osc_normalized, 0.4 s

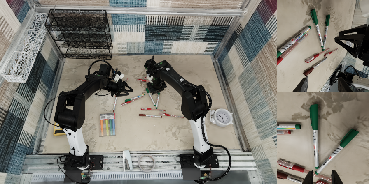R 384 -88 80, 1 2 -100, 36 -93 -1, 27. L 366 72 120, 1 -82 -57, 2 -57 82, 43. Camera -142 30 980, 51 -2 -86, -2 -100 1

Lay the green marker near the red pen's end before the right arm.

[0.000, 0.000, -0.001, -0.003, 0.008, 0.004, 0.45, -0.002, 0.000, -0.001, -0.005, 0.001, 0.003, 0.11]
